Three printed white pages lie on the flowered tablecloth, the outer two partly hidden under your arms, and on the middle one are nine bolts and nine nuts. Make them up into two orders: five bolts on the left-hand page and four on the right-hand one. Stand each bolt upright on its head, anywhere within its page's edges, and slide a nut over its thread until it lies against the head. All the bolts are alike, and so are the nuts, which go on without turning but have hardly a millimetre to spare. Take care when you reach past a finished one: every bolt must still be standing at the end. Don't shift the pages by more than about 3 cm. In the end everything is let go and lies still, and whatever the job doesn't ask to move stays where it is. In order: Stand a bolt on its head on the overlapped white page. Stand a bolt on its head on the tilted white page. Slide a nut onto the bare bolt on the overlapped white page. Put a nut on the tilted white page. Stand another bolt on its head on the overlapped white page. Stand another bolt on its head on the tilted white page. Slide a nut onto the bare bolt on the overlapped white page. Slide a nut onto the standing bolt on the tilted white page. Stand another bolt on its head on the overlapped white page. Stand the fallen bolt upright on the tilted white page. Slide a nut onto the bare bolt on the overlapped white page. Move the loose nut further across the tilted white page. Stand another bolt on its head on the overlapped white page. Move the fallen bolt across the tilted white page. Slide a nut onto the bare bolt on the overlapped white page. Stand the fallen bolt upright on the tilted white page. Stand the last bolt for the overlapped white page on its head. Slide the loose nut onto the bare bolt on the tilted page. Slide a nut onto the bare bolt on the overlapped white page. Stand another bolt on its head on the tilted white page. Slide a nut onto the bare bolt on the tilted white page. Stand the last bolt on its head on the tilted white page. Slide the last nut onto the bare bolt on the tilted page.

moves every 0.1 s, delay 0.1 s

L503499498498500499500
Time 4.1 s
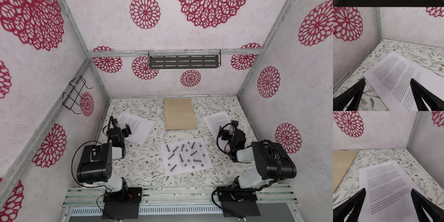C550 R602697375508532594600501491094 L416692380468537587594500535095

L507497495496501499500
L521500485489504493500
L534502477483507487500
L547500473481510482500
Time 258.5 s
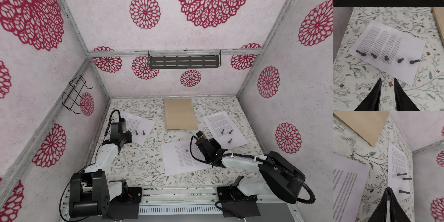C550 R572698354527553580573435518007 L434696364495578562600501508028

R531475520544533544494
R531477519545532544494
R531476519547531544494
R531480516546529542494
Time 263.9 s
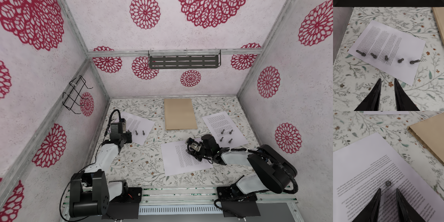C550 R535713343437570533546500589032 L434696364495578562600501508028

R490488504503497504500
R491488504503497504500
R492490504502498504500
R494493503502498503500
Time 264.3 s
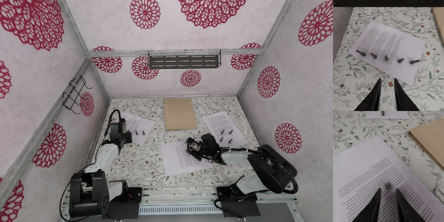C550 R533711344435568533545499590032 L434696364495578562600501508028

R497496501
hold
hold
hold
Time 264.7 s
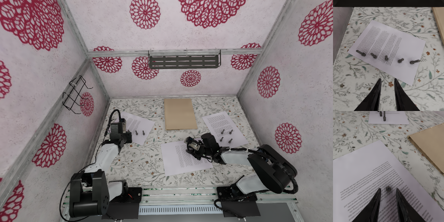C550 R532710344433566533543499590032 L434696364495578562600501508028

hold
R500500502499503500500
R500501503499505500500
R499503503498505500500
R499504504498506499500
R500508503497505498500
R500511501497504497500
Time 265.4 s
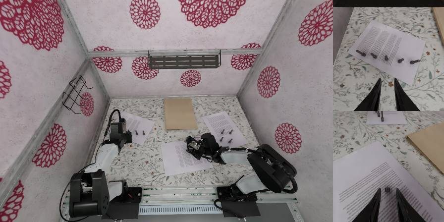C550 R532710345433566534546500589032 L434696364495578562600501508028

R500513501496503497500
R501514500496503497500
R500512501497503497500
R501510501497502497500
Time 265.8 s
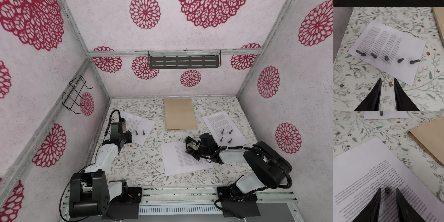C550 R532713345435569533547502588032 L434696364495578562600501508028

R500507501498502498500
R501505501499502498500
R502505499499502498500
R502505499499502498500
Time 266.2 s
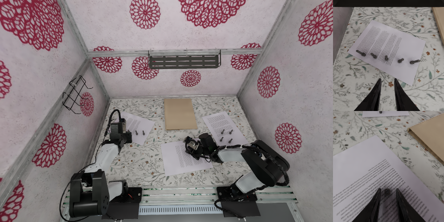C550 R531714345435569532547503588032 L434696364495578562600501508028

R502505499499502498500
R502505499499502498500
R502504499
R501503499
R501502499
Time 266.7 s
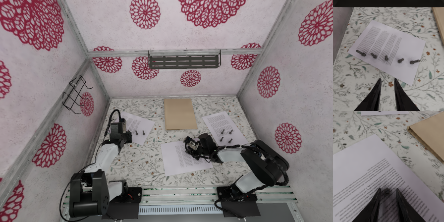C550 R532715346437570533548502588032 L434696364495578562600501508028

R501502499
R501502499
R501501499
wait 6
R500501499499500500467
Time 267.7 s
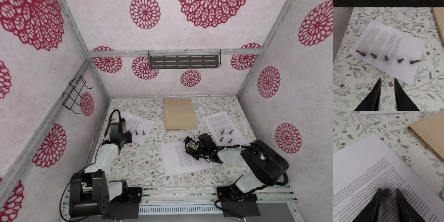C550 R532715346437570533549502587032 L434696364495578562600501508028

R500501499499500500467
R500501499499500500488
R500500499500500500489
R500500500500500500489
hold
R502497497498500499490
R504493495497500498490
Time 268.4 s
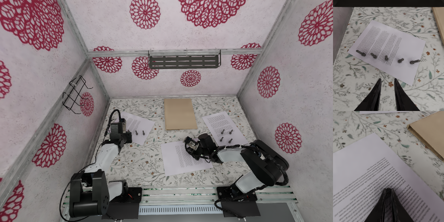C550 R532715345437571533549502587012 L434696364495578562600501508028

R513482493492505495490
R520471492489509493490
R530457503488518492490
R541454512486526491490
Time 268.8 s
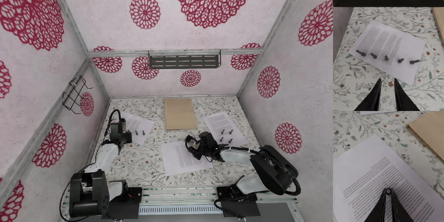C550 R534708344441574531552506585012 L434696364495578562600501508028

R559463523484533491490
R570472529483536491490
R579486533483538491490
R579492534483537492490
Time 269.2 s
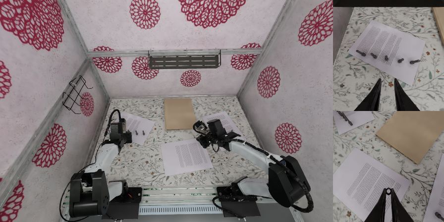C550 R551693355456580541577511563012 L434696364495578562600501508028

R579502535483537493490
R580506535484536494490
R570510526487531496490
R561512518490526497490
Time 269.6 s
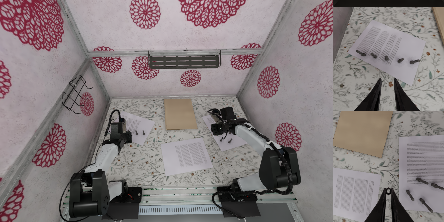C550 R576692368478588541596512525012 L434696364495578562600501508028

R539513505493517497490
R524511498496509498490
R514510493496505497490
R512513490495503496490
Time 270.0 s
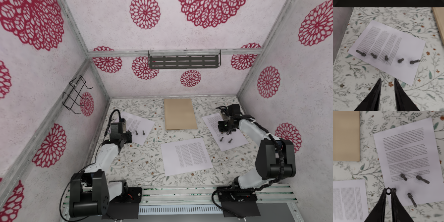C550 R589696371486591538599512507012 L434696364495578562600501508028

R513516487493503495490
R512518485492503494490
R510516486493502495490
R508512489495502496490
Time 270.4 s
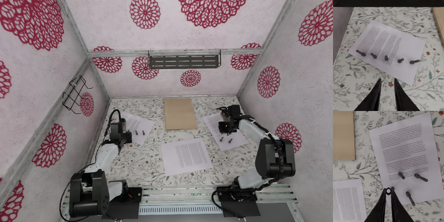C550 R590697369490593536599509505012 L434696364495578562600501508028

R506510491496501498490
R505508492496501498490
R505508492496501498490
R505508492496501498490
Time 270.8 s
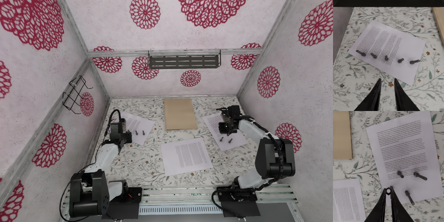C550 R591698369491593535600508504012 L434696364495578562600501508028

R504507493497501499490
R503505495
R502502497
hold
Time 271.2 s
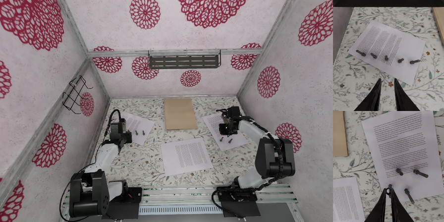C550 R592700367493594532600507503012 L434696364495578562600501508028

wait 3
R501502496498500499490
R502505492496500498490
R503507489495500498490
R503508488495500498490
R502506490496500499490
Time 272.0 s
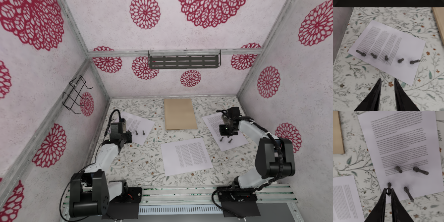C550 R593701365494595529600506502012 L434696364495578562600501508028

R501504493497500499490
R500502496
R500501498
hold
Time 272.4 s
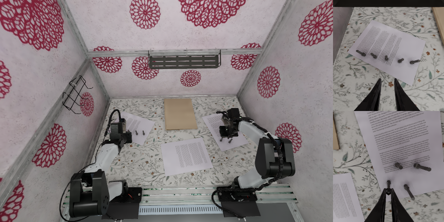C550 R593703363495596527600505502012 L434696364495578562600501508028

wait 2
R499501496498499500490
R499501494497499500490
R499502493496500500490
R499502493497500500490
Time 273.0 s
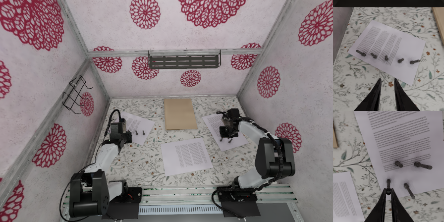C550 R593703361495597525600505501012 L434696364495578562600501508028

R499501495
R499500497
hold
hold
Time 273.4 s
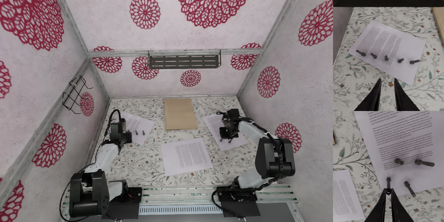C550 R594703360495597523600505501012 L434696364495578562600501508028

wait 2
R500498503509500499490
R500496507518500499490
R500495508526500499490
R501494511530501499490
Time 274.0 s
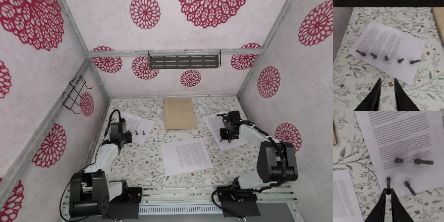C550 R594704359495595531600504502012 L434696364495578562600501508028

R501493513533501499490
R501493514535501500490
R501496513532501500490
R501498510527501500490
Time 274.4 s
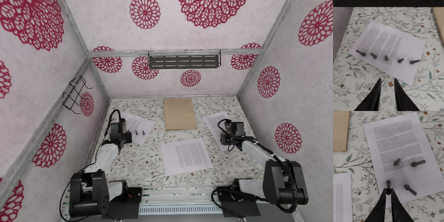C550 R594704358496582558600503503012 L434696364495578562600501508028

R500502508517501500490
R500505506509501500490
R501509505504501500490
R501512506503501500490
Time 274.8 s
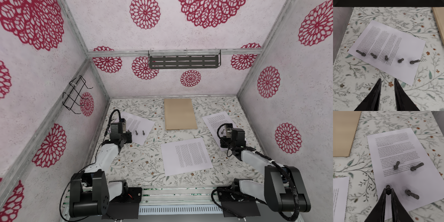C550 R594705359496571570600503503012 L434696364495578562600501508028

R501514505
R500515505
R501512504
R500505508504501501490
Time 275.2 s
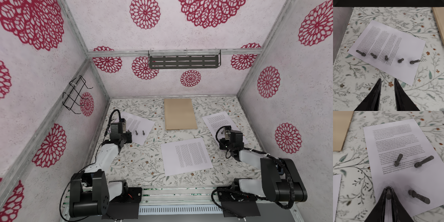C550 R594712358496573568600503503012 L434696364495578562600501508028

R500498509505501501490
R500498507503501501490
R499498505503500501517
R499498505503500501517
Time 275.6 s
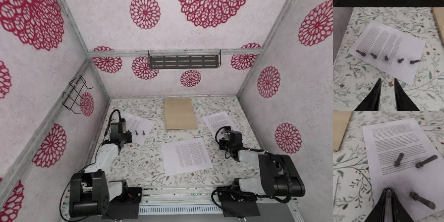C550 R594713359496572569600503503013 L434696364495578562600501508028

R499498505503500501514
R499495507504500501500
R499492508504500500500
R499493507504500500500
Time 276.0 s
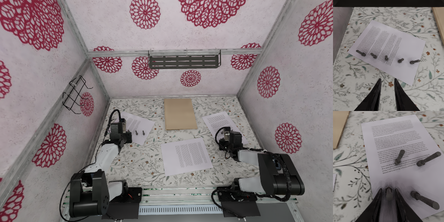C550 R594714359496573568600503503027 L434696364495578562600501508028

R500494505
R500495505
R500496497500500500500
R500496489498500500500
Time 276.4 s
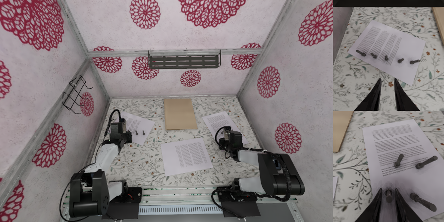C550 R594713360496571570600503502027 L434696364495578562600501508028

R500491475494501500500
R501489461489502500500
R503482462486504500500
R504479468483506500500
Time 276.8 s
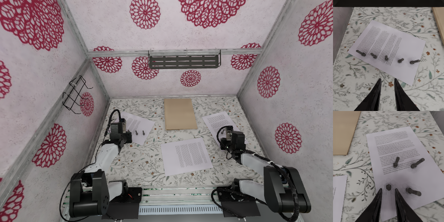C550 R594706356497570572600503502027 L434696364495578562600501508028

R512475479485507500500
R519470486489507500500
R521482487492506500500
R520492489495505500500
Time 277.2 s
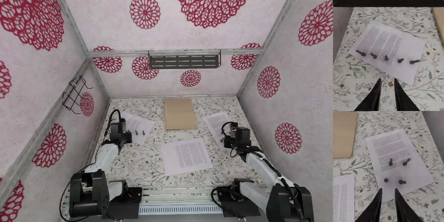C550 R598696353501574567600504494027 L434696364495578562600501508028

R509500491496501500500
R503500493497499499500
R499499495498498499500
R499499496
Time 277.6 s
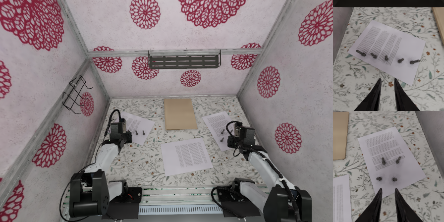C550 R602695352504576565599503490027 L434696364495578562600501508028

R499499496
R500498496
R499498497
R499498498
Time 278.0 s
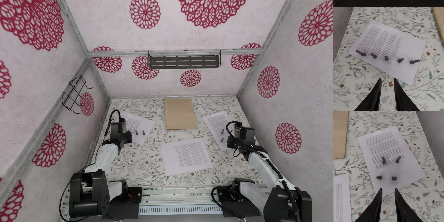C550 R601695351504576564600503490027 L434696364495578562600501508028

R500498500
R500497501
R500497502
R500498502
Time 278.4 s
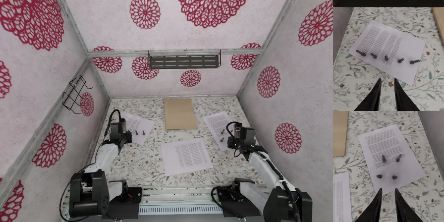C550 R601695351504577564600502491027 L434696364495578562600501508028

hold
hold
hold
hold
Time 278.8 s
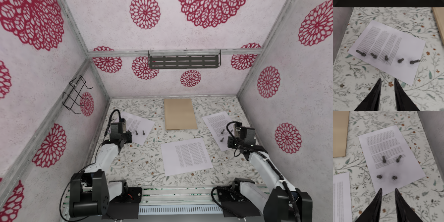C550 R601695351504577564600502491027 L434696364495578562600501508028

hold
hold
hold
hold
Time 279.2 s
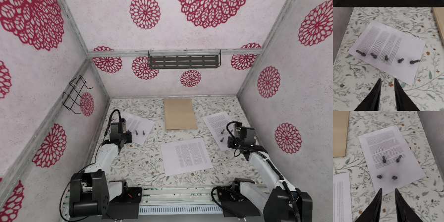C550 R601695351504577564600502491027 L434696364495578562600501508028

hold
hold
hold
hold
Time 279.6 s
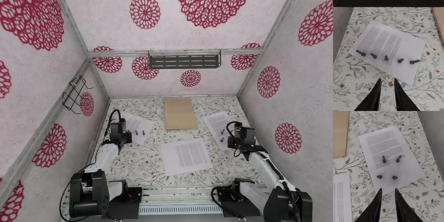C550 R601695351504577564600502491027 L434696364495578562600501508028

done
